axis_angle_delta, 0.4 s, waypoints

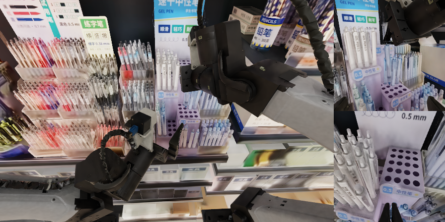R 320 -92 311, 90 14 -41, 17 -98 3, 5. L 189 -12 249, 83 -52 20, -53 -85 -2, 93. Camera -84 -1 544, 72 -5 -69, -4 -100 2

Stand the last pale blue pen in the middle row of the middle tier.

right position: 0.1 -0.2 -0.6; rotation: 0.52 -0.86 0.03 3.1; gripper: 0.0
left position: 0.0 0.0 0.0
